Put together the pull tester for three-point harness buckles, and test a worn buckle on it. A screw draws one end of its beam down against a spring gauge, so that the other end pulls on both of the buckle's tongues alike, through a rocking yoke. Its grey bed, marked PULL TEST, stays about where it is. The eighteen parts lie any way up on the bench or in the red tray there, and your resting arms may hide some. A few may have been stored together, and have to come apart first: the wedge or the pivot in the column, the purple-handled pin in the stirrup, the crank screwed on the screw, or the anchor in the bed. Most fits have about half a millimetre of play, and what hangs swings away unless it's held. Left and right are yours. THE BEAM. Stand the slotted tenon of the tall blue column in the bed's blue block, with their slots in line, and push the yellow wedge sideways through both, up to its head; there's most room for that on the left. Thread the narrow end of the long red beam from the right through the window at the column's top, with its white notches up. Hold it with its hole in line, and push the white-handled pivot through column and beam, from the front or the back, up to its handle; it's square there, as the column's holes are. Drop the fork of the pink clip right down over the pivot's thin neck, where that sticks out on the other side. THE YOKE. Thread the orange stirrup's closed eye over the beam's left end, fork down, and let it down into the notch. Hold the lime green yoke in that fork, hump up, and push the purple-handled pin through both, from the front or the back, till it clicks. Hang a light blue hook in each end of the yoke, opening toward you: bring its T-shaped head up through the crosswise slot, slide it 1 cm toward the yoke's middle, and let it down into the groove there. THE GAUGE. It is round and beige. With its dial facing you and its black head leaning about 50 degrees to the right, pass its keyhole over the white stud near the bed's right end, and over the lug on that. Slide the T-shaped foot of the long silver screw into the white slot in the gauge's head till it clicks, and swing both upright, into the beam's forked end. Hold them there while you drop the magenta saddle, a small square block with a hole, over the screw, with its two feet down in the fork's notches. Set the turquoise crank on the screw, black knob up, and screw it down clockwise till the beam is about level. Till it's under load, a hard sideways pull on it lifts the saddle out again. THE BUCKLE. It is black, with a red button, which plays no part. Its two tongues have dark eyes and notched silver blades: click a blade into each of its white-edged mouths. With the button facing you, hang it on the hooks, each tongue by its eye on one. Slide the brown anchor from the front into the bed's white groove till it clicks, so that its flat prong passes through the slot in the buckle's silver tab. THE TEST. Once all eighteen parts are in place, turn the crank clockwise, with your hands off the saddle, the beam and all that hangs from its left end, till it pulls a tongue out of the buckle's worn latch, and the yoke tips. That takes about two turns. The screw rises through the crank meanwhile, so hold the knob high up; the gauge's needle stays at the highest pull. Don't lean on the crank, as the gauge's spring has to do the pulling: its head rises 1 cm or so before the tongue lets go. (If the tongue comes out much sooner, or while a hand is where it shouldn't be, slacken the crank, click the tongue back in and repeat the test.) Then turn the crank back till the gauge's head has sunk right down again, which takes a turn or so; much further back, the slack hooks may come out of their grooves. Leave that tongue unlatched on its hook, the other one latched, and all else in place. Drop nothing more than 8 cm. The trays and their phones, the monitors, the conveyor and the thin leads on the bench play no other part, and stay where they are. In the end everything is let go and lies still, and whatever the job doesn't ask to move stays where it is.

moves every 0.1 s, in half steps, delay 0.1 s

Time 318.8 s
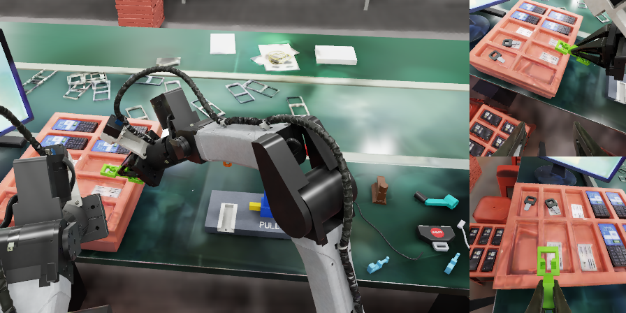C540 R448640404417551523518484597010 L441629361486562577596490526050

R540364527548508535491 L530476500498496466500
R555372516546508533491 L538468503497496462500
R539380519542506529491 L530476500496498470500
R543372521546508531491 L534476502494498468500
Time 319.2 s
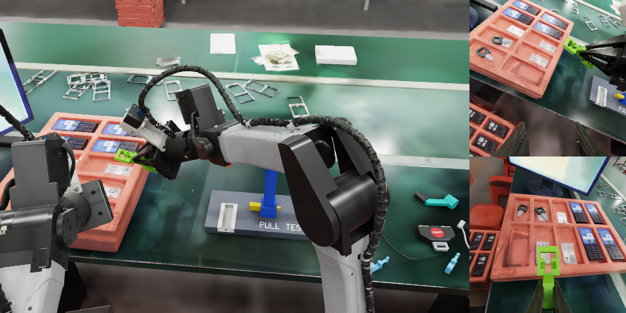C540 R456634403415544529522478595010 L445624363494563578594477525050

R549374511548508531491 L536474502492498465500
R566378500550510531491 L544464507491498461500
R549382509546508527491 L536474504492498469500
R548378503550508527491 L536476502490498469500
